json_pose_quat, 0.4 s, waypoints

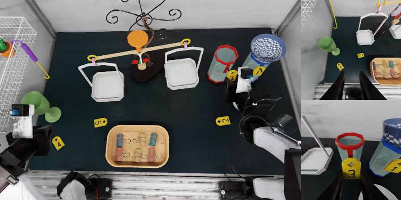R 407 -265 135, 94 15 -30, 15 -99 -1, 35. L 167 366 279, 71 -1 -71, -1 -100 0, 30. Camera 9 0 876, 39 7 -92, 2 -100 -7
{"right": {"position": [0.407, -0.265, 0.135], "rotation": [0.050, -0.804, -0.057, -0.590], "gripper": 0.035}, "left": {"position": [0.167, 0.366, 0.279], "rotation": [0.002, 0.924, -0.005, 0.383], "gripper": 0.030}}

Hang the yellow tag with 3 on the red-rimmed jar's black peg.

{"right": {"position": [0.407, -0.263, 0.127], "rotation": [0.050, -0.808, -0.056, -0.584], "gripper": 0.028}}
